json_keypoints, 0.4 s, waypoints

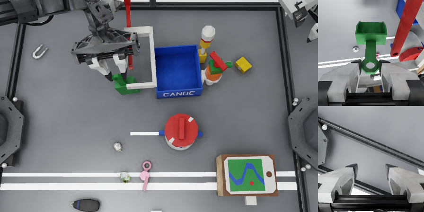R 235 -379 162, -13 -2 -99, 92 36 -13, 45. L 120 95 150, -47 -19 -86, 7 -98 18, 27. Camera -158 -16 821, 29 1 -96, 0 -100 -1
{"right": {"points": [251.3, -377.2, 281.4, 205.3, -391.0, 166.7, 265.2, -367.7, 158.3]}, "left": {"points": [176.7, 117.0, 253.8, 121.5, 71.5, 154.6, 118.3, 117.7, 146.3]}}

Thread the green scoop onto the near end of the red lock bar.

{"right": {"points": [251.0, -377.0, 281.4, 204.7, -391.1, 166.8, 265.4, -367.4, 158.2]}, "left": {"points": [175.1, 95.3, 254.6, 118.3, 63.5, 153.3, 117.0, 83.2, 149.8]}}
